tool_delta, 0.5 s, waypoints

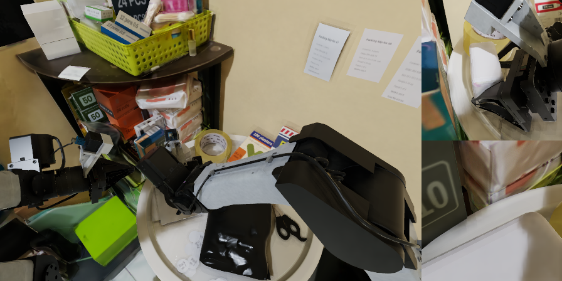R -93 505 374, -15 57 81, 98 -2 19, 80. L -200 440 312, 81 35 47, 51 -1 -86, 0. Camera 534, 0 73 68, 100 1 0

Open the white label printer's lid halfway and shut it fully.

R495504495473501518494 L499500500500500500500
